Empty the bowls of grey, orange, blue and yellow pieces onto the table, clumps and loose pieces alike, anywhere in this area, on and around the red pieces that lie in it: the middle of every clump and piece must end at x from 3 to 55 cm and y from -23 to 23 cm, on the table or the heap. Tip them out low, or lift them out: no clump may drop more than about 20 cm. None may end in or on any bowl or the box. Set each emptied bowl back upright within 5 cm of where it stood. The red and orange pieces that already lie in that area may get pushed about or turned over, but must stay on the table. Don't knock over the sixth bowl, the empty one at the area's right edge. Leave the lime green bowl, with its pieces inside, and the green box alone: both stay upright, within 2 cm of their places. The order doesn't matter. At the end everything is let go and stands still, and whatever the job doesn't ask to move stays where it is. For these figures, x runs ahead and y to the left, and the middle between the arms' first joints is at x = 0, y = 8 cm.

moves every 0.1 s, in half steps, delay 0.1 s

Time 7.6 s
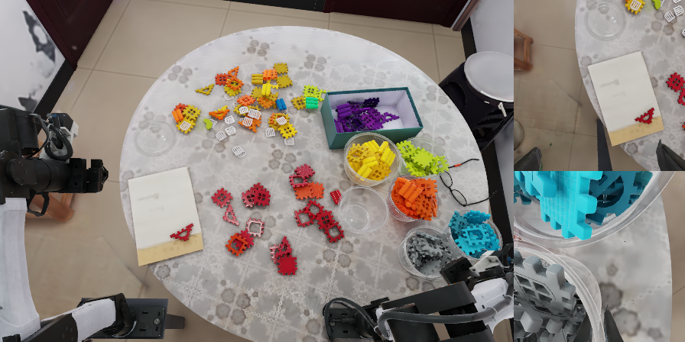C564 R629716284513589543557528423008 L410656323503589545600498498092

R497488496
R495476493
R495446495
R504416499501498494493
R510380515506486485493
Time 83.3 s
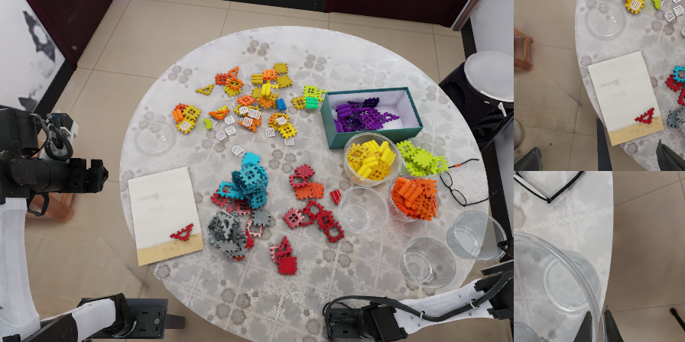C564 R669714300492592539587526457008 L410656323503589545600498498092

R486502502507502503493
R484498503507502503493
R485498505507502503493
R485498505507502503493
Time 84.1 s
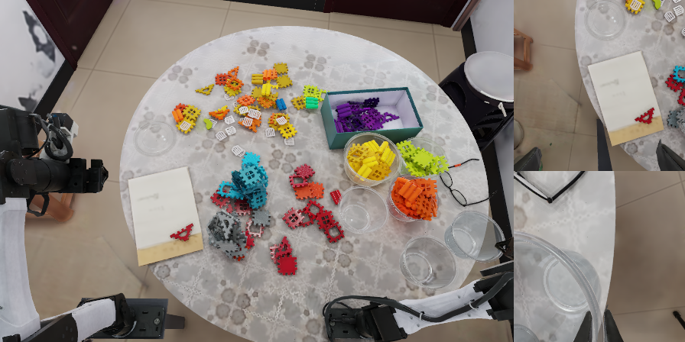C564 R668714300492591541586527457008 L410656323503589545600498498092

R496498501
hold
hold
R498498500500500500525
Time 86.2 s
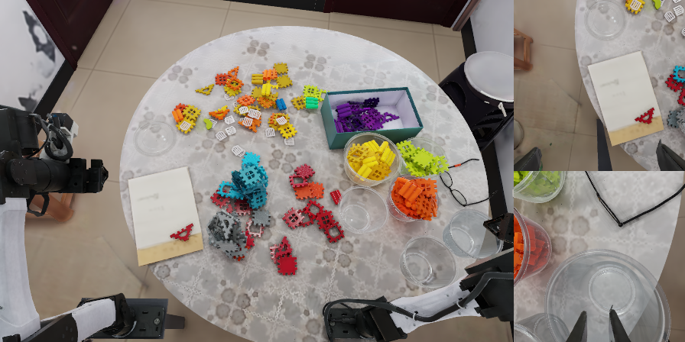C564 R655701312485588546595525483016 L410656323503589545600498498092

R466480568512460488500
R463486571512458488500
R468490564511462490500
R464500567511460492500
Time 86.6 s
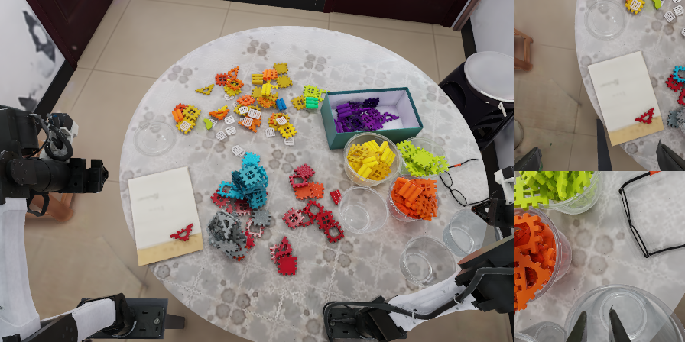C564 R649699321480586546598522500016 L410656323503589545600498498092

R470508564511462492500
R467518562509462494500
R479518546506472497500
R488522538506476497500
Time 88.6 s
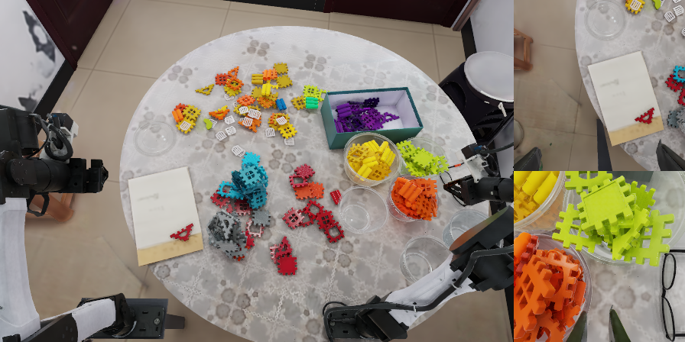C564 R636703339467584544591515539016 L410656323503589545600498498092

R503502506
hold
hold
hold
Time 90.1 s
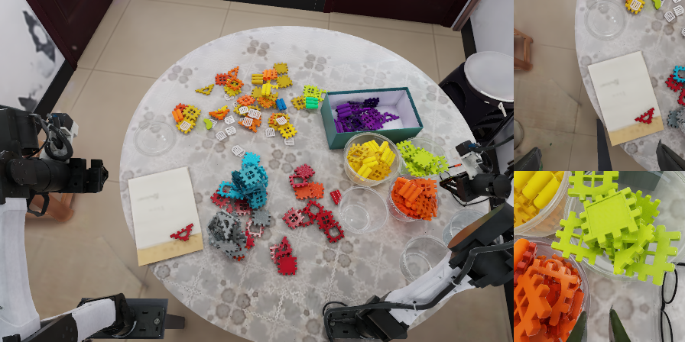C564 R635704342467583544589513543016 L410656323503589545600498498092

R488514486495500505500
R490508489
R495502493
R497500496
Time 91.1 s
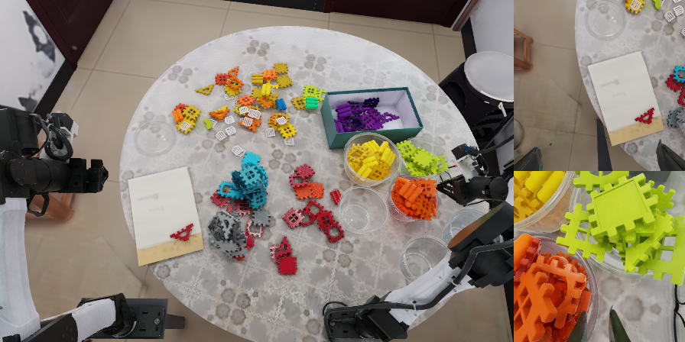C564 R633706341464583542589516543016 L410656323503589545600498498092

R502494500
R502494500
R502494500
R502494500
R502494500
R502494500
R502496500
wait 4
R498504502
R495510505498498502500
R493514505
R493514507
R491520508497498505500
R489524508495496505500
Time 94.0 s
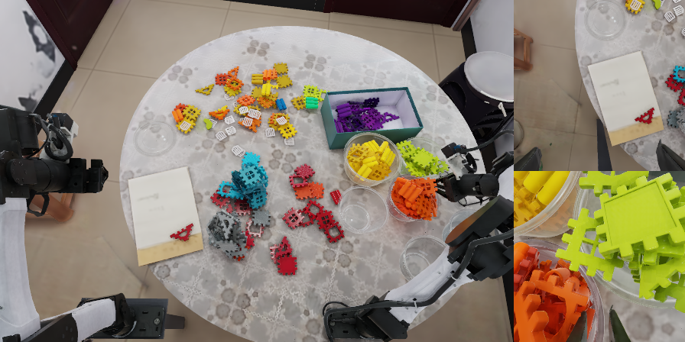C564 R629711343460583538586520547016 L410656323503589545600498498092

R496530511495498505500
R497528507495500505500
R499528506495500505500
R499528506495500505500
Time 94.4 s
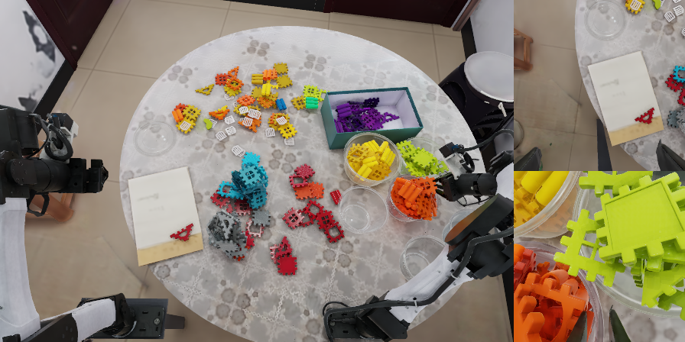C564 R629712344459583537586520547016 L410656323503589545600498498092

R499528506495500505500
R499522504
R499512504
R500508502
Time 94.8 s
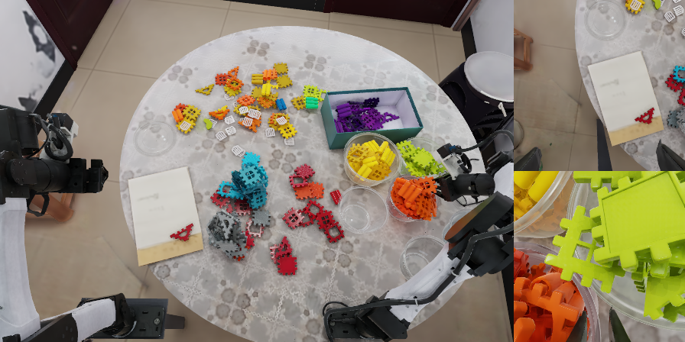C564 R628714345458583536585523548016 L410656323503589545600498498092

R500506500
R500506500
R500504500
R500504500
R500504500
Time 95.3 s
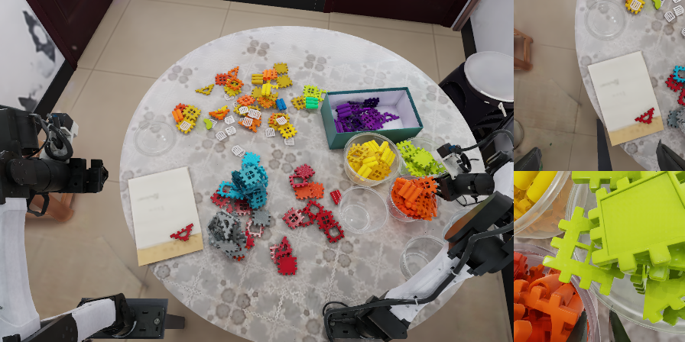C564 R628715345458583536585523547016 L410656323503589545600498498092

R500504498
R500504498
R500504498
R500504498
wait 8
R500502498500500500485
R500502498500500500485
R500502498500500500492
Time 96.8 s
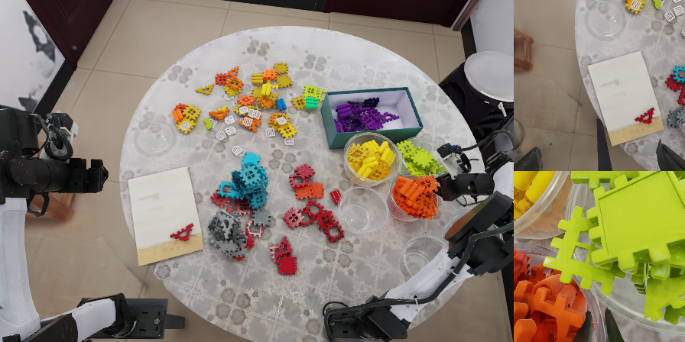C564 R628715345457583536585524547009 L410656323503589545600498498092

R500502498500500500492
R500502498500500500492
R498500490
R497496480
R496496472
R490496465496498503492
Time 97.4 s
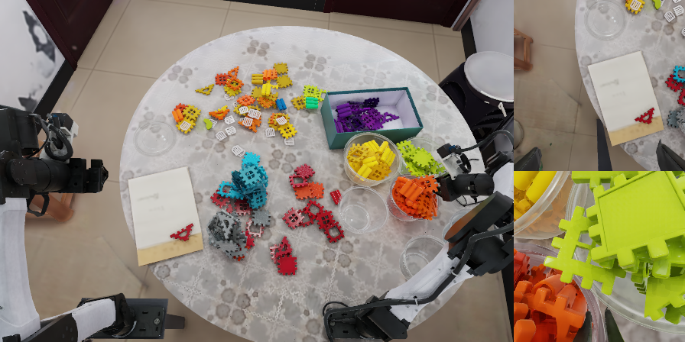C564 R628715345458583536585523547009 L410656323503589545600498498092

R491488467494498503492
R493480471494498501492
R494454475492498501492
R499426482
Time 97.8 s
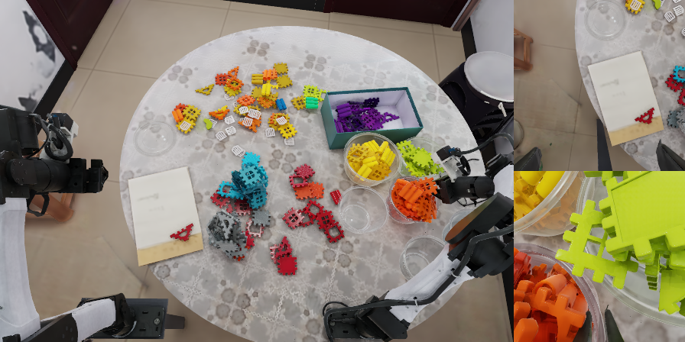C564 R626715342455583534584526547009 L410656323503589545600498498092

R508388499505496495493
R515358518515494492493
R493354519517490493493
R473364519517486493493
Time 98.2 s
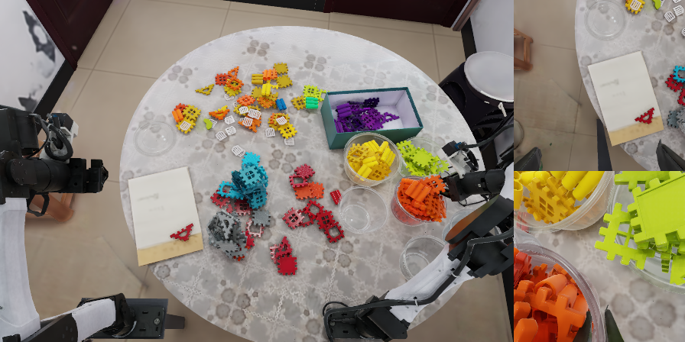C564 R626702339453584527583531547009 L410656323503589545600498498092

R443402513515484495493
R423428512515484495493
R420438505515486495493
R415434498515490495493
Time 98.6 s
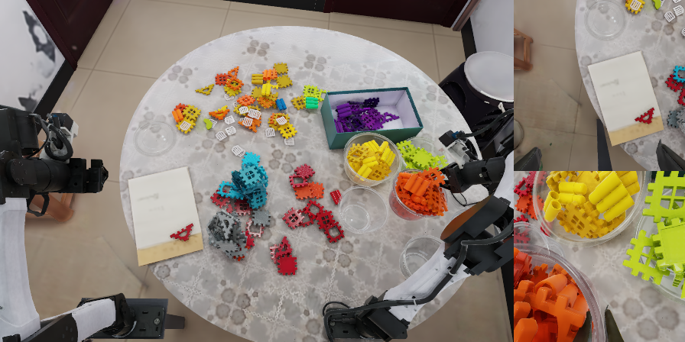C564 R618695340451584523578531554009 L410656323503589545600498498092

R412434496515492495493
R412438494514494498493
R410444494512494500493
R408446493512494500493
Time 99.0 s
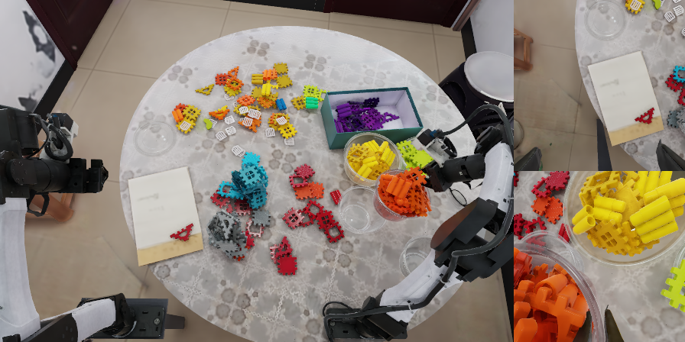C564 R607694340451584521575529560009 L410656323503589545600498498092

R412448494512494502493
R408446493512494502493
R408446493512496502493
R412448492511496504493
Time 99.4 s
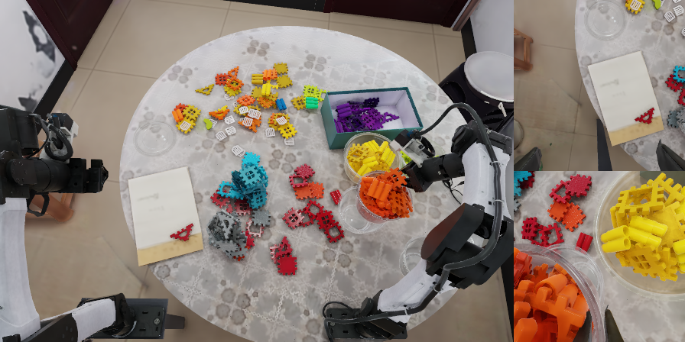C564 R592693339450585517570528566009 L410656323503589545600498498092

R410448492511496504493
R408450493511496504493
R410450492511496504493
R409450490511496504493
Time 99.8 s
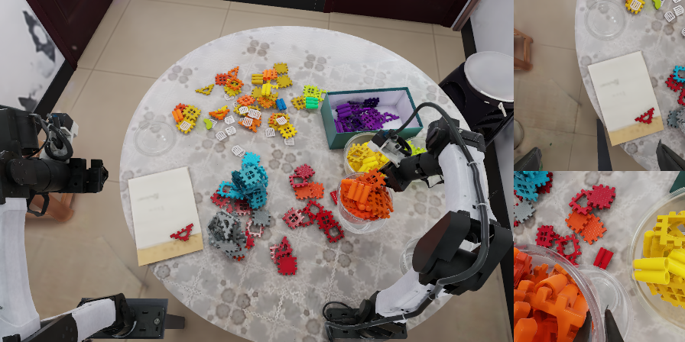C564 R578693338450585514566527570009 L410656323503589545600498498092

R409450488511496506493
R413452488509496507493
R413460488509496507493
R411468488509496507493
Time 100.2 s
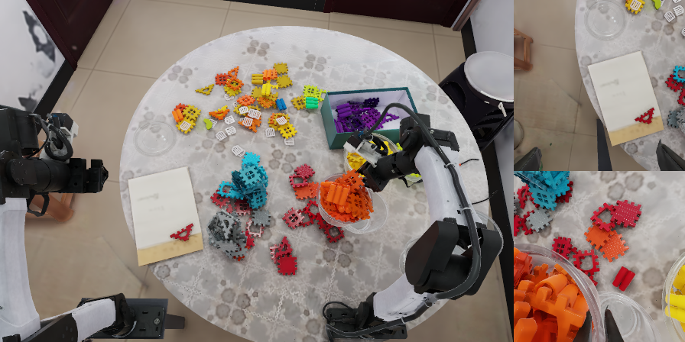C564 R564693338449585512561527574009 L410656323503589545600498498092

R415470485507496507493
R422478484507498507493
R437482488507500507493
R447484488507500507493
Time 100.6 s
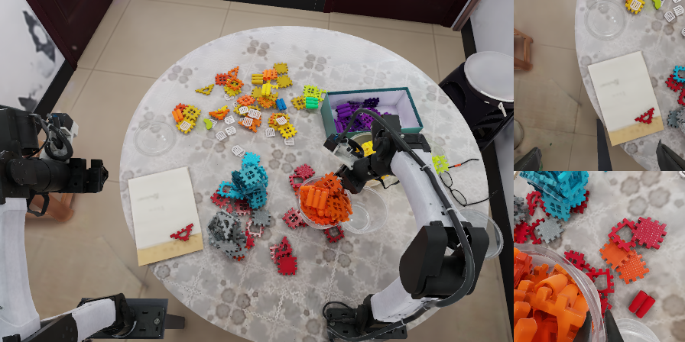C564 R553696337448585509557526578009 L410656323503589545600498498092

R456478489507500507493
R462474492507500507493
R468468493507500507493
R473468494509500507493
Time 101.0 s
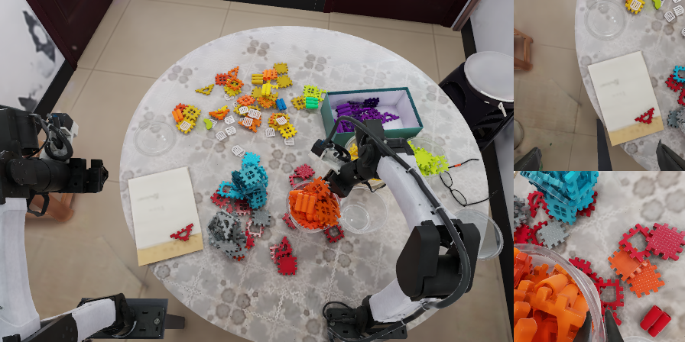C564 R546700336449586507556527579009 L410656323503589545600498498092

R475470496509502509493
R477470496508500509493
R477468494508500509493
R475468496509500509493
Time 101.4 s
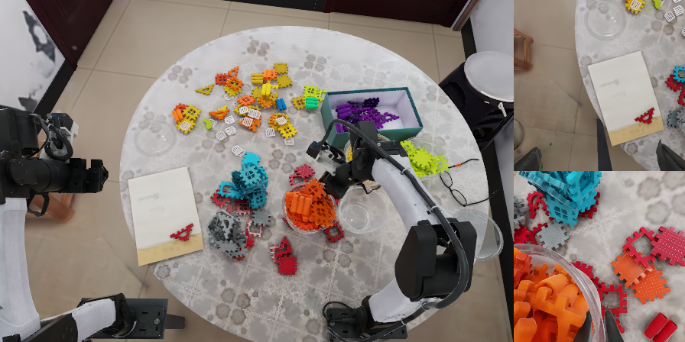C564 R543702336449586507555526579009 L410656323503589545600498498092

R475468496508500509493
R481464495507500507493
R486460498507500507493
R488460500508500509493
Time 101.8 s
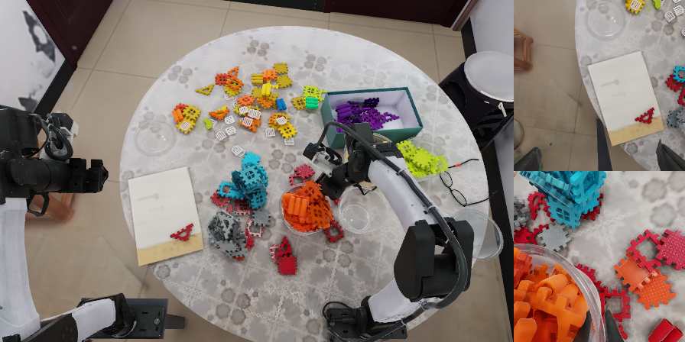C564 R542703335449586507555526579009 L410656323503589545600498498092

R488460500509502509493
R488460500508502509493
R488460498508502509493
R489460498508500509493
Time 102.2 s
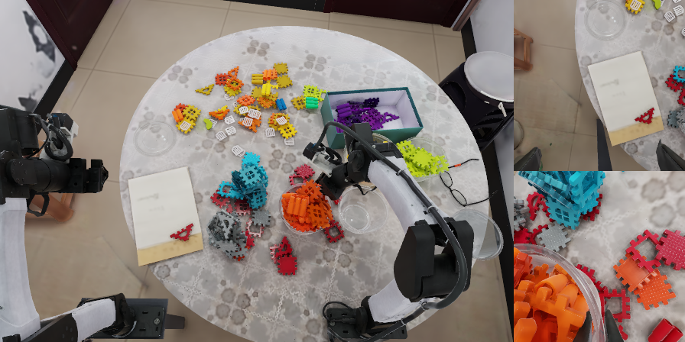C564 R542703335449586507555526579009 L410656323503589545600498498092

R489466498507500507493
R492478499503498506493
R494488501
R496494503
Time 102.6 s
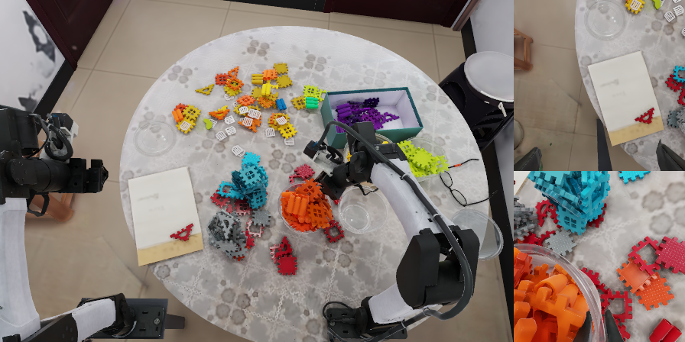C564 R540699335447584509555526580009 L410656323503589545600498498092

R499494508
R499494508
R499496506
hold
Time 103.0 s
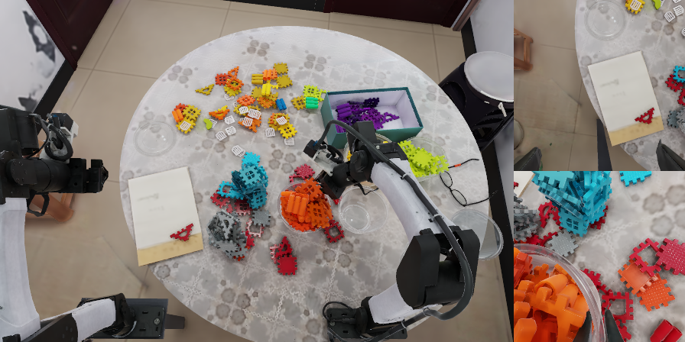C564 R540698335446583510554526580009 L410656323503589545600498498092

hold
hold
hold
R500504500
R502504500
R502504500
R502504500
R502504502
R502504502
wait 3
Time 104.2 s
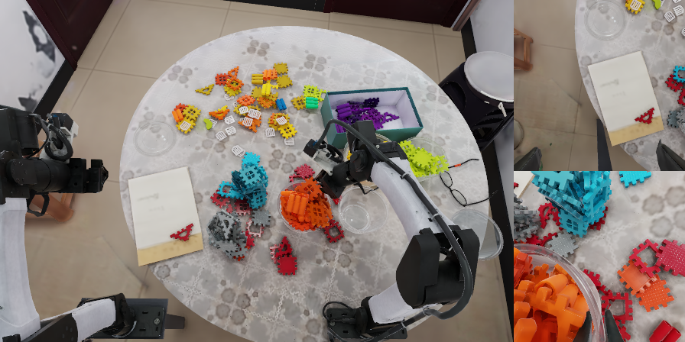C564 R540698335446583510554526580009 L410656323503589545600498498092

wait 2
R500500500505500495493
R498500498511500492493
R495504495521498482493
R492506485528496473493
R494500475531496467493
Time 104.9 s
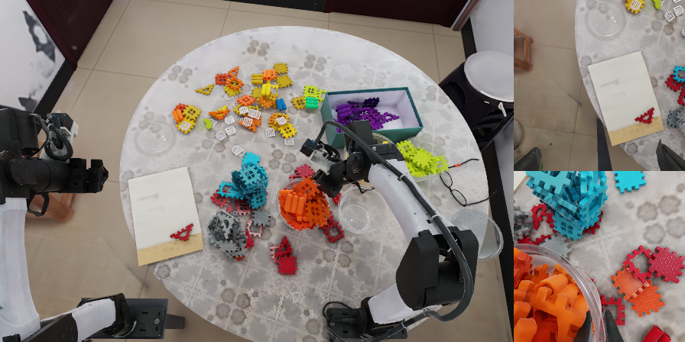C564 R538698337449585515553517583009 L410656323503589545600498498092

R500496476534498462493
R505488479536502460493
R507484481536504460493
R510482484538504459493
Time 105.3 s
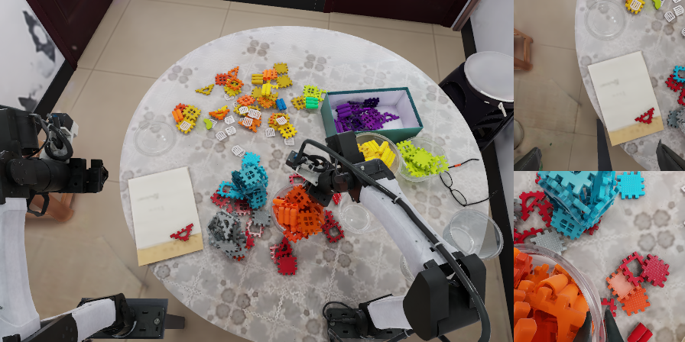C564 R534697334459587526548496588009 L410656323503589545600498498092

R512482486540506459493
R514486484540506459493
R514488486542508459493
R516490487542508459493
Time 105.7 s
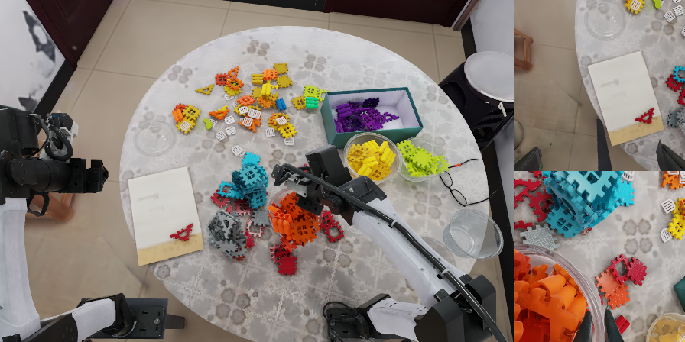C564 R530692330474586544538468587009 L410656323503589545600498498092

R518490489544508458493
R520492489546510460493
R521492491548510460493
R523494490548508458493
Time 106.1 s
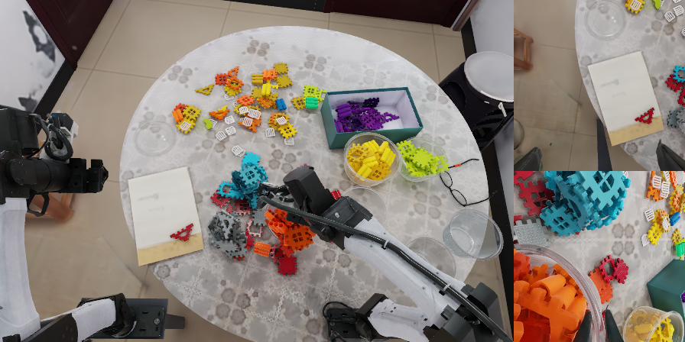C564 R526692326485579559527446580009 L410656323503589545600498498092

R525496490550508457493
R527496490550508457493
R529496489552508457493
R529490489554508457493
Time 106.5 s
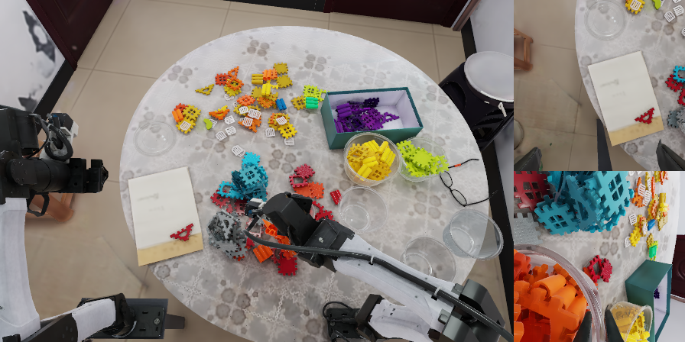C564 R522693323493567574514428568009 L410656323503589545600498498092

R529484489553508455493
R531480489553510453493
R531482489553510451493
R532488487551510449493
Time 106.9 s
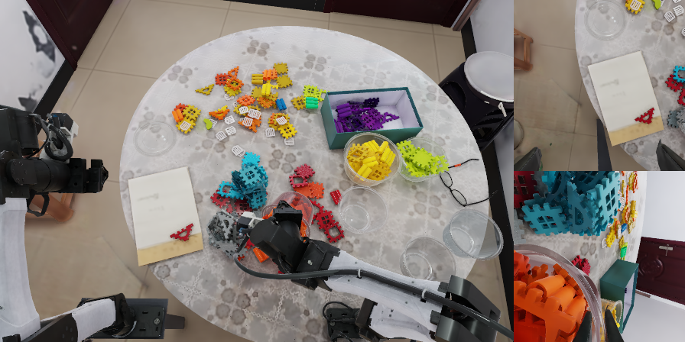C564 R519692320498549587500413549009 L410656323503589545600498498092

R536490484551510449493
R538490484550510447493
R542494483550512443493
R549486490545514438493
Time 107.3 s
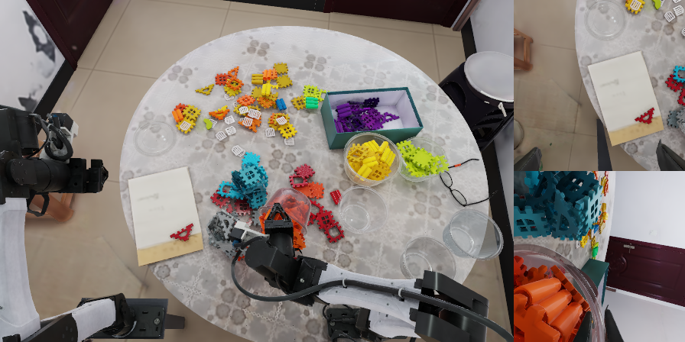C564 R516691319499529596490405529009 L410656323503589545600498498092

R558482495539516429493
R566464510523516431493
R568458521507518432493
R563454524501516455493
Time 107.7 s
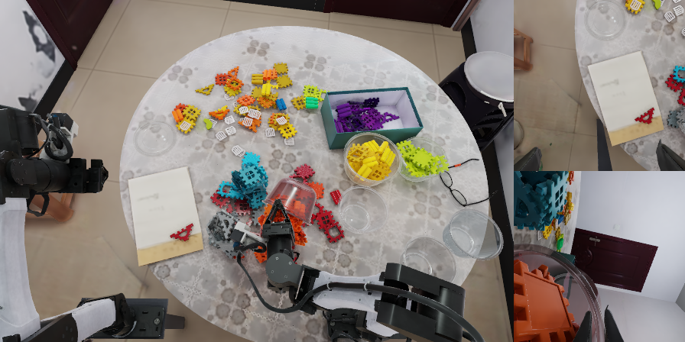C564 R517684320502504600473404504009 L410656323503589545600498498092

R548450521503510479493
R530468511503506491493
R519480505502506498493
R518490501502508498493
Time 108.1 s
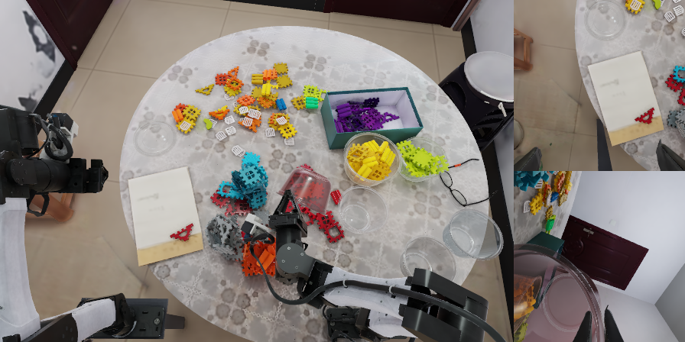C564 R522678323504503600460409504009 L410656323503589545600498498092

R520490501502508502493
R520490501503508504493
R520490501503508504493
R520492501503508504493
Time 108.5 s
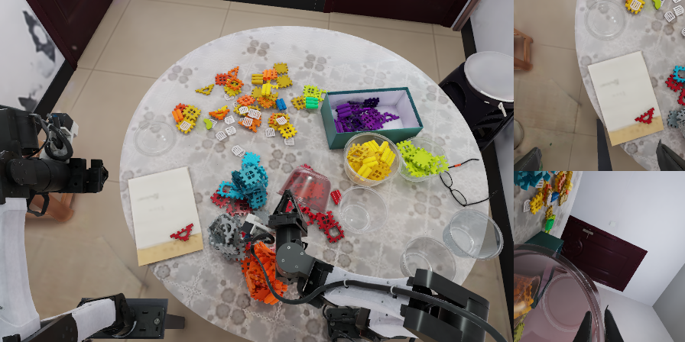C564 R522678323504503600458409504009 L410656323503589545600498498092

R516496499500506502493
R512502498500506500493
R510504498
R506506499
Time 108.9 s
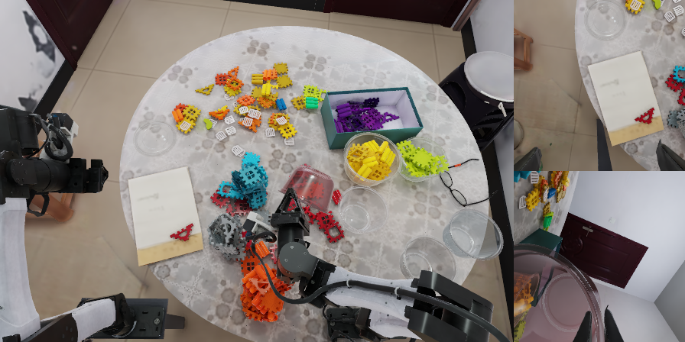C564 R524676323506502600460408504009 L410656323503589545600498498092

R504508499
R502508500
R502506500
R500508500
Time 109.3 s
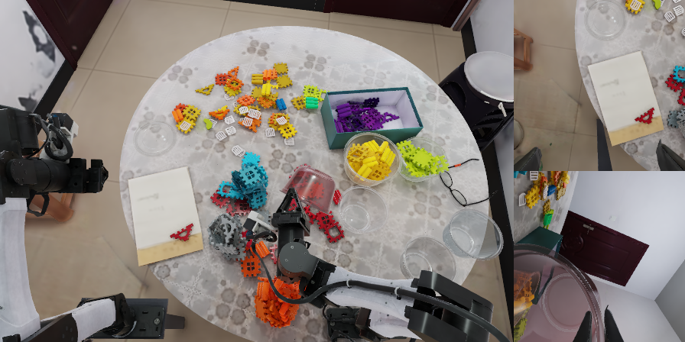C564 R524676323507502600461408505009 L410656323503589545600498498092

R500508500
R500508500
R500508500
R500506500
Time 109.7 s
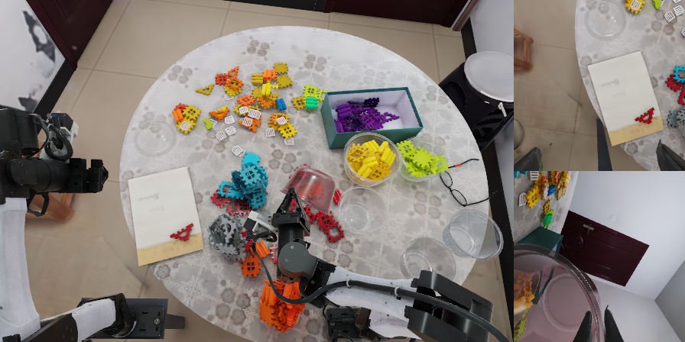C564 R524676323507502600461408505009 L410656323503589545600498498092

hold
hold
hold
R503486504495502507493
R505470505488506516493
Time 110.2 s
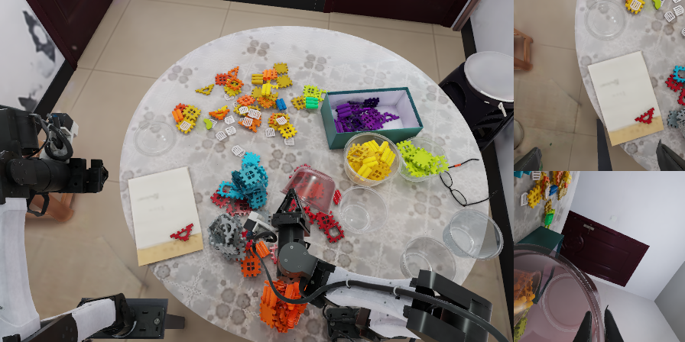C564 R525678323508503600458410506009 L410656323503589545600498498092

R518432511486510541493
R529392518491516568493
R548396519495518580493
R556416519495516582493
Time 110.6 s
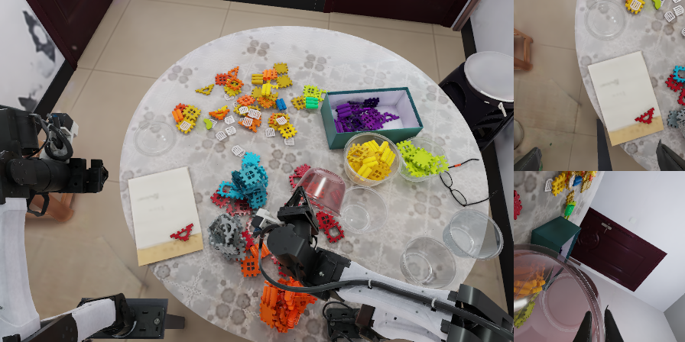C564 R530676324514517598454414522009 L410656323503589545600498498092

R539442514497510567493
R541456514494508562493
R549468514489508558493
R540468512492506550493
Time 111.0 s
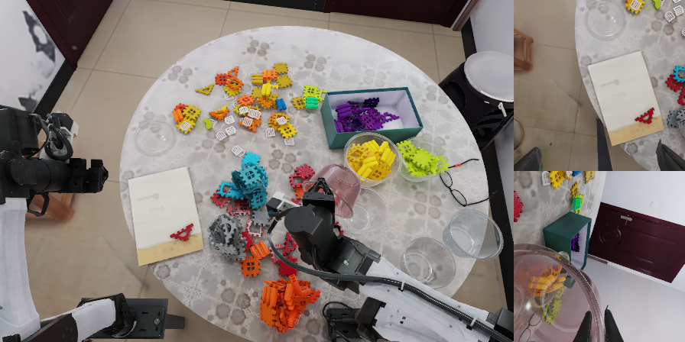C564 R543670327520530593483407533009 L410656323503589545600498498092

R538466512494504552493
R547474513490504550493
R542474511491504544493
R538468512491502546493
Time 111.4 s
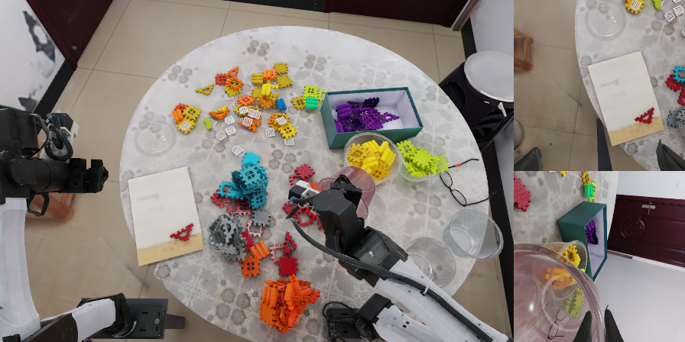C564 R555670329522542588504409542009 L410656323503589545600498498092

R543468513490502548493
R536466510493500544493
R534462511493498544493
R540464512491498544493
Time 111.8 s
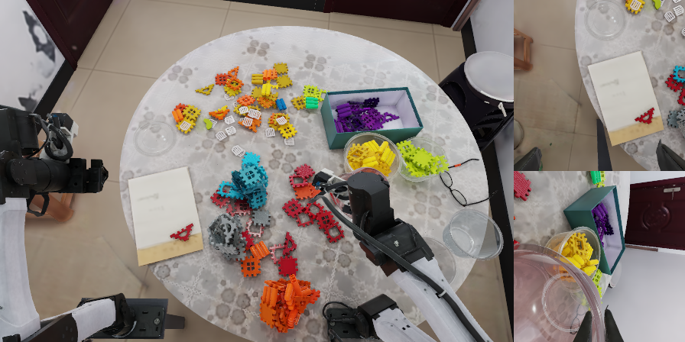C564 R565670331522552583521415548009 L410656323503589545600498498092

R534464511494498539493
R531472513493496542493
R535482515489496542493
R531480515492496538493
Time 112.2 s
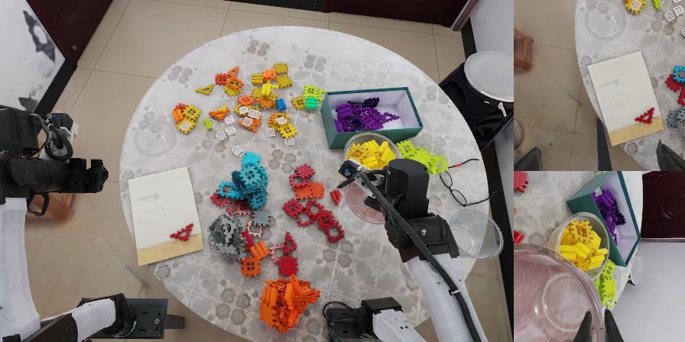C564 R577669332518562576539424553009 L410656323503589545600498498092

R529482518494494535493
R537486516492496538493
R533484517495496533493
R533486519495496533493
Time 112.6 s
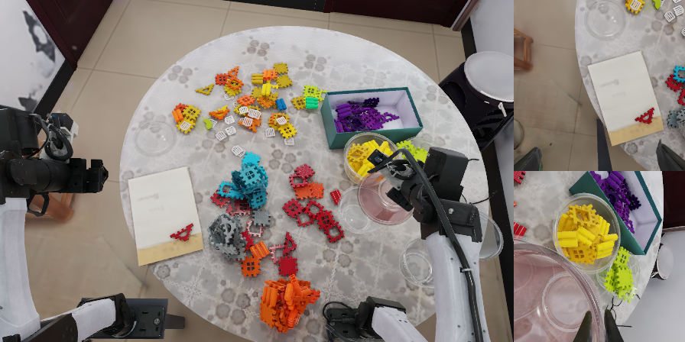C564 R590673333511574567558441556009 L410656323503589545600498498092

R539488518495496533493
R539486518497498531493
R539492518497498531493
R544492519495500533493
